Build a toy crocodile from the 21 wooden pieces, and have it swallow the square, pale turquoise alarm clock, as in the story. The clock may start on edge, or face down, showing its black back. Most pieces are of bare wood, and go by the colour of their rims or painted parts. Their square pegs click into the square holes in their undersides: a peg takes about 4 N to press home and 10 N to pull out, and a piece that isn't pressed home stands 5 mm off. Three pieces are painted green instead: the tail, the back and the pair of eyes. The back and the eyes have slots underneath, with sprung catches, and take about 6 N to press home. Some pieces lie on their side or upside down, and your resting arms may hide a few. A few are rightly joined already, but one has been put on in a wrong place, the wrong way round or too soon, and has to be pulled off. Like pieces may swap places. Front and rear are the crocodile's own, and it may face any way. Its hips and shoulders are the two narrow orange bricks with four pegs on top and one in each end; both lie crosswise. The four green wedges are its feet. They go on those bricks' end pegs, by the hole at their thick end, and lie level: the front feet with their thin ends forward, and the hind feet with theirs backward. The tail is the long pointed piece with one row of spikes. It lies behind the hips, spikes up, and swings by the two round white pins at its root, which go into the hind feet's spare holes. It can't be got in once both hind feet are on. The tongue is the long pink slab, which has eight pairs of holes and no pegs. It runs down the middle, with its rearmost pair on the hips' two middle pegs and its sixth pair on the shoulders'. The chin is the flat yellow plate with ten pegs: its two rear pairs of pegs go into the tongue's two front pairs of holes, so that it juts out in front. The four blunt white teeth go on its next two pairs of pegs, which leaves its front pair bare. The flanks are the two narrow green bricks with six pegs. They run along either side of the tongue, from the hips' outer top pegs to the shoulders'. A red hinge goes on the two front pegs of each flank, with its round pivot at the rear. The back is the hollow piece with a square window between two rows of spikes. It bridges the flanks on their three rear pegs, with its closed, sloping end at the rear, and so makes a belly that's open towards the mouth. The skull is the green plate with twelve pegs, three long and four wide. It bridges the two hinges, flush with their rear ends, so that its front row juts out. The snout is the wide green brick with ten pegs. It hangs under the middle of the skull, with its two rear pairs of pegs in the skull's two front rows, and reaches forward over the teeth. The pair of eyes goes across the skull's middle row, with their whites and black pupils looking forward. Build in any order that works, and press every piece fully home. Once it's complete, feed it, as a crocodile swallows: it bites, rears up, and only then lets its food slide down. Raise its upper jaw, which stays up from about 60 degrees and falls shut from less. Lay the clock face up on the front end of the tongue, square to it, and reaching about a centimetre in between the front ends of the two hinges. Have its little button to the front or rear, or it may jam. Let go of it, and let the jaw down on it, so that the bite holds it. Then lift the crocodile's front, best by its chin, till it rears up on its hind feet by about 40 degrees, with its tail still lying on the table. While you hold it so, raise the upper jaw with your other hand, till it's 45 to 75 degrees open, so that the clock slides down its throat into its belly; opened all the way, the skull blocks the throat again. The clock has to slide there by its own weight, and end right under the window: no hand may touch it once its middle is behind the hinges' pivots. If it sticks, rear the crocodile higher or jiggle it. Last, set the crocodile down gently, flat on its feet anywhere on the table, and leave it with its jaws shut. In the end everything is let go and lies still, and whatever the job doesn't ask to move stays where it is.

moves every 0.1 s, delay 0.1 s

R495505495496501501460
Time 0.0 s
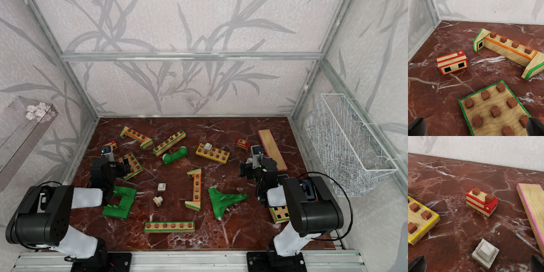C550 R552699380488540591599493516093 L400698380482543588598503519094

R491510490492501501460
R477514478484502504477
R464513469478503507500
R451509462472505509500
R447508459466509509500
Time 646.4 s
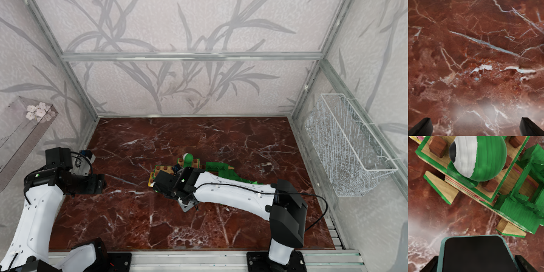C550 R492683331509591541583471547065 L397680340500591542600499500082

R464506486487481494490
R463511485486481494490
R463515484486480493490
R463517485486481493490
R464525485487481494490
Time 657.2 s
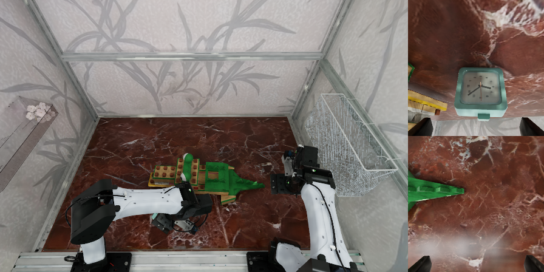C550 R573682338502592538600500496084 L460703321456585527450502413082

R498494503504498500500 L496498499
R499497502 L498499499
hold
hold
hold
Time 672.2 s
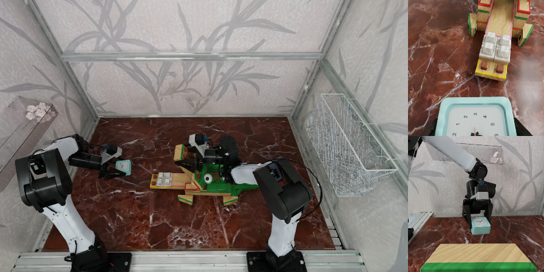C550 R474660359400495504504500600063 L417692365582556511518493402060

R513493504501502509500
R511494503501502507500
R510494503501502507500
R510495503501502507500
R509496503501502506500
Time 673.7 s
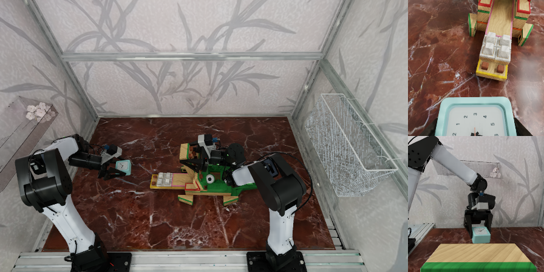C550 R478658359401483503503500600063 L417692365582556511518493402060

R501499503
R501499503
R500499503
R500499503
R500499503
R500499503
R500499502
R500499503
R500499502
R500499502 L507501502502501501490
R500499502 L514502504504502502490
R500500502 L528502503505503502490
R500499502 L537500503506503502490
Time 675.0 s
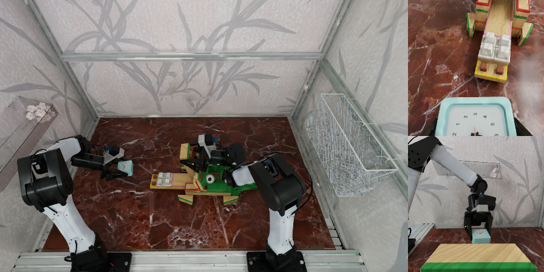C550 R478658359402483503503500600063 L419694365582556510517493402060

L541497505507502501490
L542496506507502500490
L541496508507502499490
L542495508507502497490
L532494509506501497490
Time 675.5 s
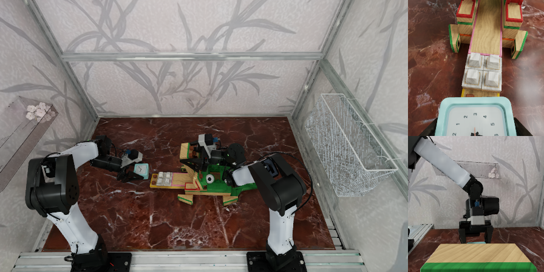C550 R478658360402483504504500600063 L438696362581558505507498400060

L533493508506501495490
L536492508506502494490
L543492505506504493490
L536490505506503493490
L533491504504502493490
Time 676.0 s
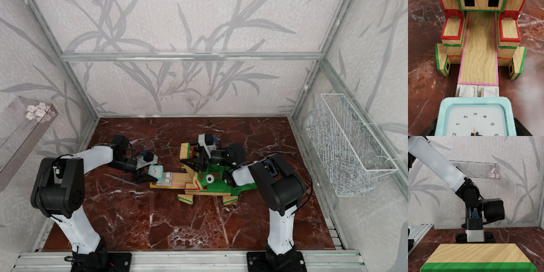C550 R478658360402483504504500600063 L451697361582557501502499400060

L530491504503501493490
L530492503502502494490
L529492502501502494490
L524493503501501494490
L518496505501500495490
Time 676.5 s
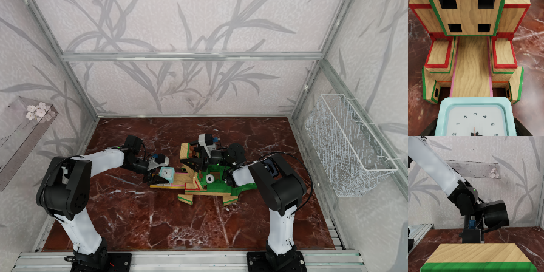C550 R478658360402483504504500600063 L464697358584554496496499400060

L515498505502500495490
L513500506502500496490
L512501505502500496490
L512502505502500496490
L512504505501500496490
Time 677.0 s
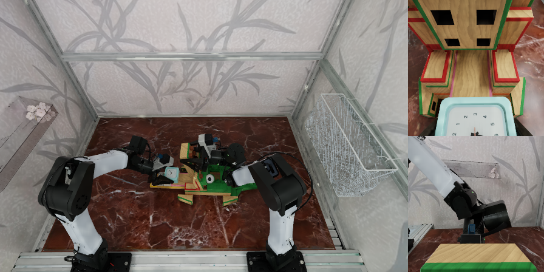C550 R478658360402483504504500600063 L469697358585552496496499400060

L511504505501500497490
L508504506501500497490
L505502506501500497490
L503502506
L503502505
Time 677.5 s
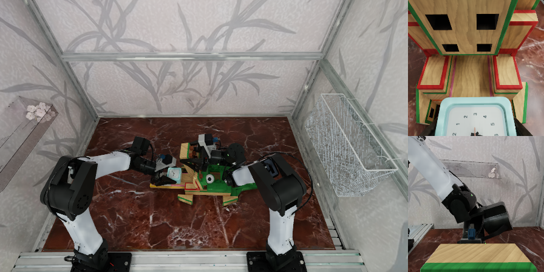C550 R478658360402483504504500600063 L471698358586552496496499400060

L503501505
L502501504
L502499503
L501499502
hold
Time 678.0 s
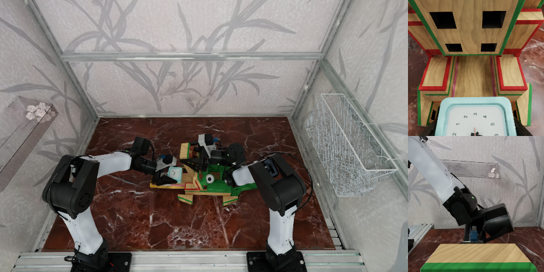C550 R478658360402483504504500600063 L472699359587550496496500400060

hold
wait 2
L500502500
L501504501
L504508501
L506511501500501501490
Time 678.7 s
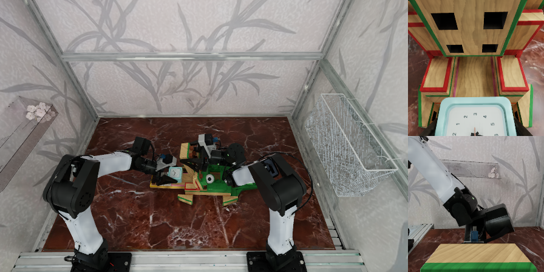C550 R478658360402483504504500600063 L472699359587549496496500400060

L508514501
L508513501
L506509502
L504505502
L503503502
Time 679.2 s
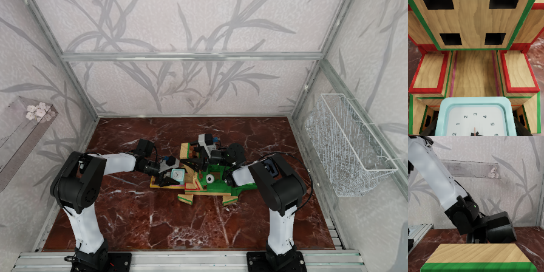C550 R478658360402483504504500600063 L474703360587549495495499400060

L505503500
L507504499
L508505499
L508506499
L505507500
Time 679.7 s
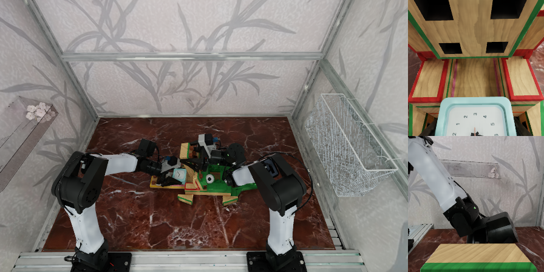C550 R478658360402483504504500600063 L476703360587548495494500400060

L502507501
L500506501
L500506501501499503490
L499505501501499503490
L499505501
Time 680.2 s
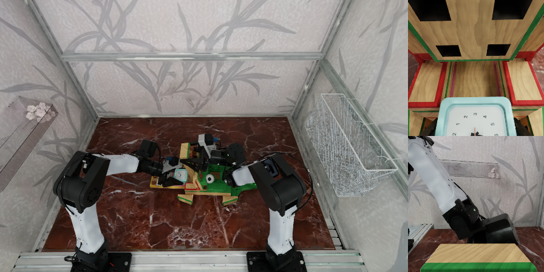C550 R478658360402483504504500600063 L477704360588548494494499400060

L499505500
L500504500
L500503500
L500502500
L499502500
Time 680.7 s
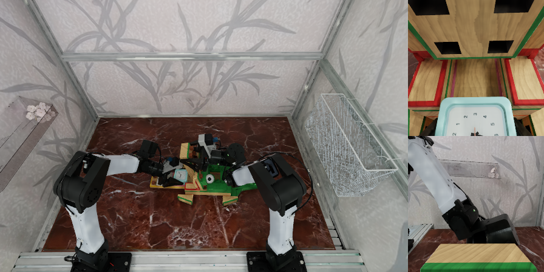C550 R478658360402483504504500600063 L477704360587549495494500400060

L499502500
L499502500
L499502500
L499502500
L499502500
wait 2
L499502500500500500520
L499502500500500500520
L499502500500500500518
L500498499
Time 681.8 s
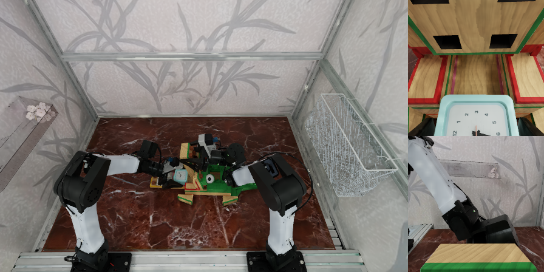C550 R478658360402483504504500600063 L477705360586551496495500400078

L501496499
L501495499
L499493498499501498500
L496491497
L490485495497501499500
L486479495497501499500
L474473497498501499500
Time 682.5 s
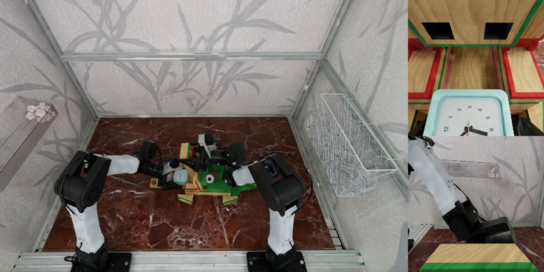C550 R478658360402483504504500600063 L476707358585552494495497400079

L464467499500501499500
L471470498
L470479498501502499500
L468489497501503499500
L462493498502503499500
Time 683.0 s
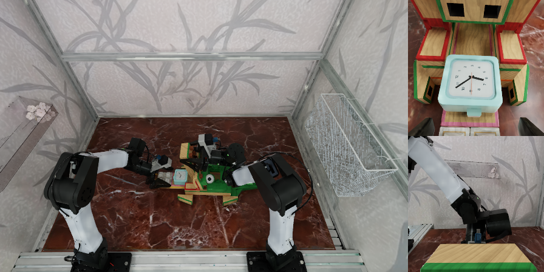C550 R478658360402483504504500600063 L464703359584555494497494400079

L457498503503502497500
L459503504504503496500
L464505503504503495500
L473501502504503495500
L480499500503503494500
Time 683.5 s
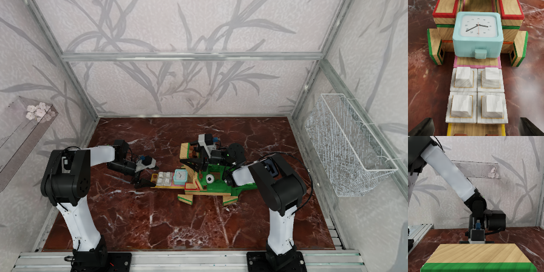C550 R478658360402483504504500600063 L447706361583555496497497400079

L485499500503502494500
L486500500501501494500
L488500499500501494500
L490498500500500495500
L492496501500500495500
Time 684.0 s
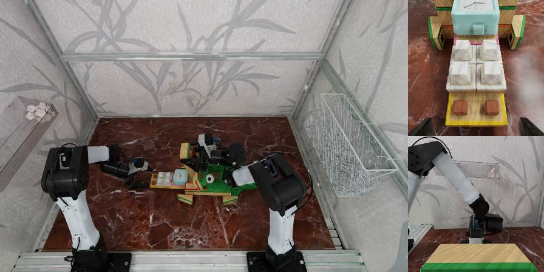C550 R478658360402483504504500600063 L440710361585553496495500400079

L493495501500500495500
L493496501499499495500
L492497501499499495500
L494495500499499495500
L496493501499499496500
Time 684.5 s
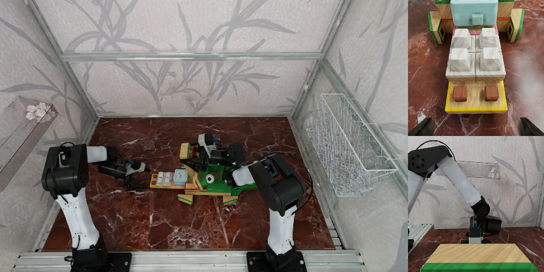C550 R478658360402483504504500600063 L437712361586551496495501400079

L499492501499499496500
L500492501498499496500
L500492501498499496500
L500492501498499496500
L500493501498499497500
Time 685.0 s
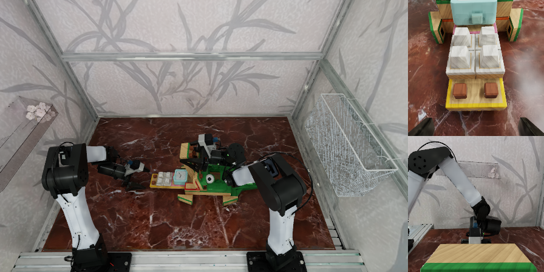C550 R478658360402483504504500600063 L437711361586550496495501400079

L500495500
L500498499
hold
hold
hold
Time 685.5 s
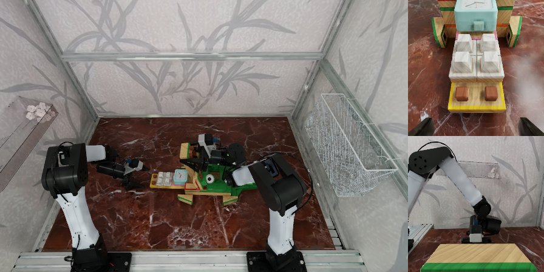C550 R478658360402483504504500600063 L437710361588548496496500400079

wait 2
R498501500500500498500
R495503500500500496500
R488506500499500491500
R481509500499500486500
R474514501499500481500
R471518501499500478500
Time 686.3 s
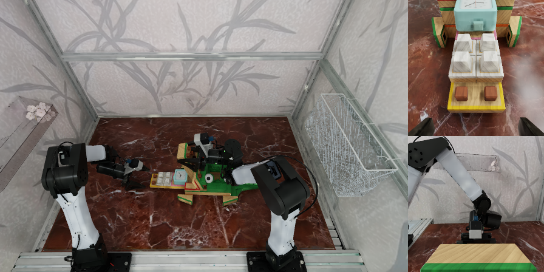C550 R475659360400491504504501600063 L437710361588548496496500400079

R470521501500500476500
R471524498500500475500
R473527497500499474500
R475529495500498474500
R477530494500497475500
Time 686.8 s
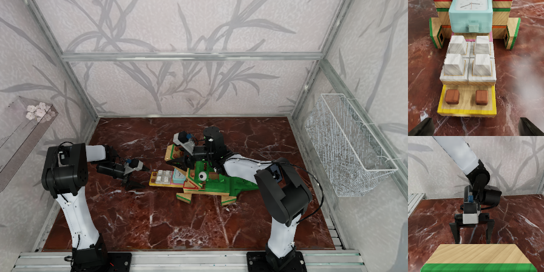C550 R464666362402521507507501600063 L437710361588548496496500400079

R478533494499497475500
R479537493498496475500
R481539493498496476500
R486532492499496483500
R489531492499496485500
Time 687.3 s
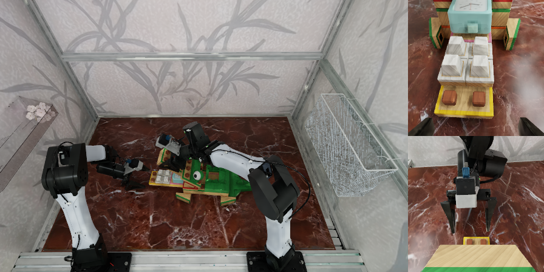C550 R457674363412547508509500600063 L437710361588548496496500400079

R491530491499495486500
R490532492499495485500
R492530491499495487500
R494528491499495489500
R495526491499495490500
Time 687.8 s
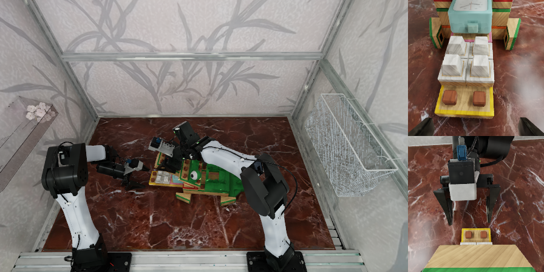C550 R454680364422561508510500600063 L437710362588548496496500400079

R495527491498495490500
R495528491498495490500
R497525491499495492500
R497524490499495493500
R497524490498495493500
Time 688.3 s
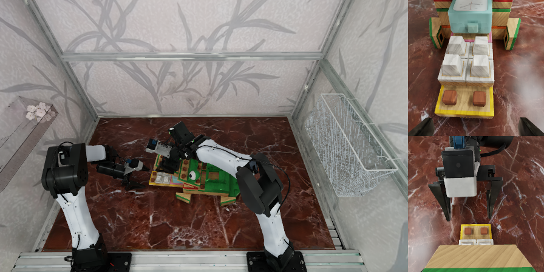C550 R453683364426567507510500600063 L437710362588548496496500400079

R497524490498495493500
R498523491498495494500
R498521490498495495520
R498521490498494496520
R496519487497494497512
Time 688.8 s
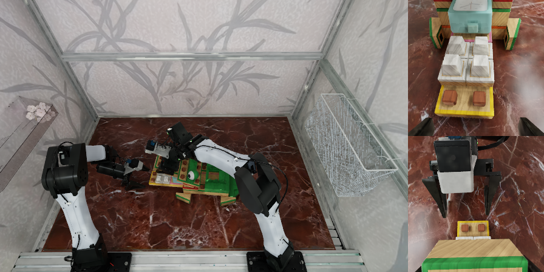C550 R453684365430571510511497599076 L437710362588548496496500400079

R494517485495493499500
R495514487495494500500
R495508488495495501500
R495502489497496502500
R496499492498497502500
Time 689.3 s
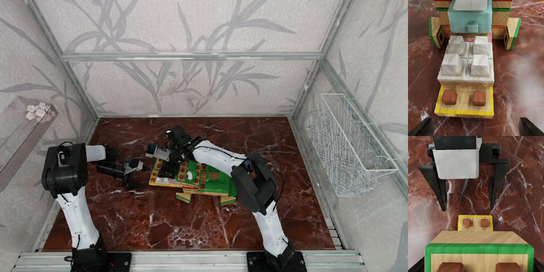C550 R453689363432573506508498600082 L437710362588548496496500400079

R498499496
hold
hold
hold
hold
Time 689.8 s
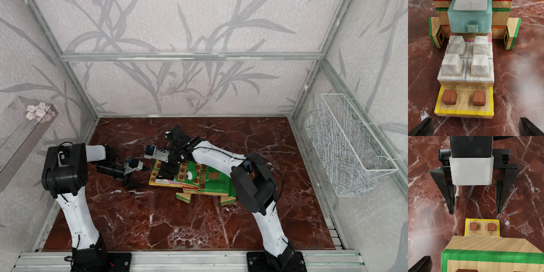C550 R452689361431572503505500600082 L437710362587548496496500400079

hold
R504498500 L503502501500500501500
R506496499499500499500 L506504502500501502500
R512490497 L513508505501502504500
R519484495 L518511507501503506500
R528473494497500500500 L520512507500503507500
R535462493497500502500 L518512507500503507500
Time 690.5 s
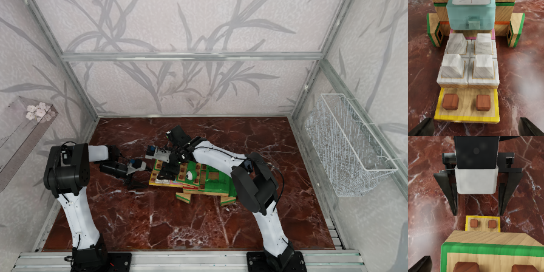C550 R454689361431573503505501600082 L439712363586551496494501400079

R532460492498499503500 L515511505499502506500
R532458491498498504500 L514511503499503506500
R532460490498498505500 L512510500499503506500
R535461490497498505500 L512510498498504506500
R529469492498499504500 L511510497498504505500
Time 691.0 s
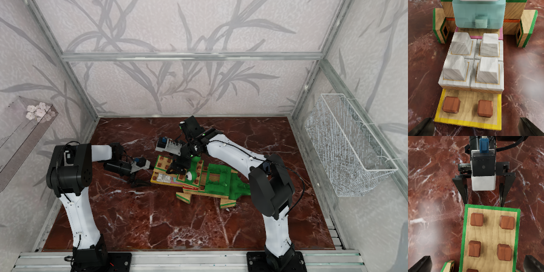C550 R465677361429570501505504600083 L441713365585553497495503400079

R528466492499499505500 L510510497498504505500
R529466490499498506500 L510510496498503505500
R534462490499499508500 L509510495497503505500
R528467492499499507500 L509510495497503505500
R528465491500499507500 L509510495497503505500
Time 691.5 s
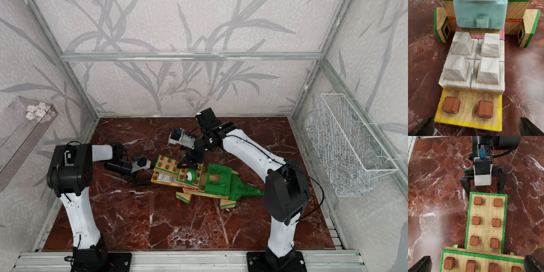C550 R475668361425566500505506600083 L442713366584554497495503400079

R528465490500499508500 L509510495497503505500
R533462490500499509500 L509510495498504505500
R528466490500500508500 L509510495498504505500
R527466491502500507500 L509510495498504505478
R527466491502500507500 L509510495498504505478
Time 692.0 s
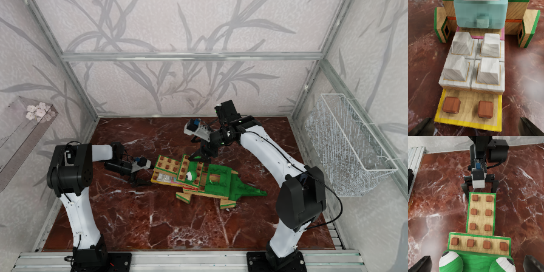C550 R487655361418558503507505600083 L442713366584554498495504400075

R532464494503500507500 L509510491496503505488
R527467495504501506500 L509510488494503504500
R526462493504500507500 L509509488494503503500
R527459489504499507500 L509508488494503503500
R531454489504499508500 L509508488494503503500
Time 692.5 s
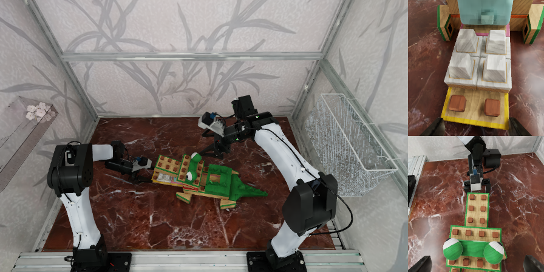C550 R498647362415552506509504600083 L442713368583555499495506400059

R526461489504500507500 L509508488494503503500
R514472486502499505500 L509508488494503503500
R504483485501498503500 L509508488494503503500
R501487488 L509505488494503503500
R501488491 L509501488494503503500
